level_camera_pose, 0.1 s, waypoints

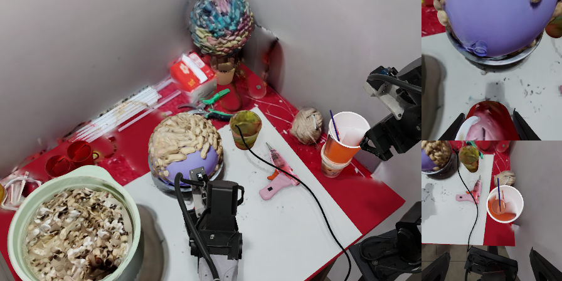R 326 837 541, -30 87 39, 78 0 62, 90. L -16 1044 466, -19 77 61, 95 -2 32, 51. Camera 1138, 0 85 53, 100 0 0
R581709385470587539578500562090 L496761367481577561595498532051

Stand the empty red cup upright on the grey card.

R581709385470587539579499562092 L495766366478577560594500535047
